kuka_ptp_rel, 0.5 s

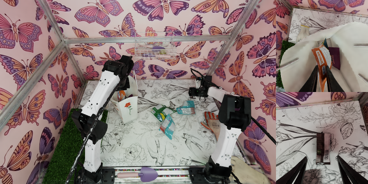R joints -9 128 93 -22 -2 -3, 546 -388 47, 56 -4 -83, -10 -99 -2, 76. L joints -24 119 135 -88 -18 -31, 419 181 263, 38 16 -91, 20 -98 -9, 21. Camera -52 69 798, 64 0 -77, -1 -100 -1

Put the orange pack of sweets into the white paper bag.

R: PTP_REL {A1 -0.03, A2 -0.02, A3 -0.30, A4 0.56, A5 0.03, A6 -0.08}
R: GRIP(76.4)
L: PTP_REL {A1 0.71, A2 1.23, A3 -1.36, A4 0.43, A5 0.07, A6 -0.70}
L: GRIP(16.6)
